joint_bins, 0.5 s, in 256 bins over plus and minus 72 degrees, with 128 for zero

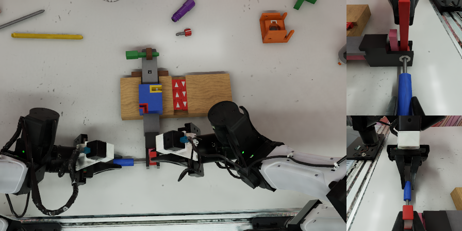R joints 42 87 22 31 -45 -25, 162 -1 81, -3 92 -40, 100 3 0, 10. L joints -21 91 12 24 57 49, 159 91 22, 0 -90 -44, -100 -1 1, 15. Camera 0 0 854, 31 -5 -95, -3 -100 4

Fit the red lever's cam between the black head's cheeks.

128 128 128 128 128 128 0 128 128 129 125 128 128 0
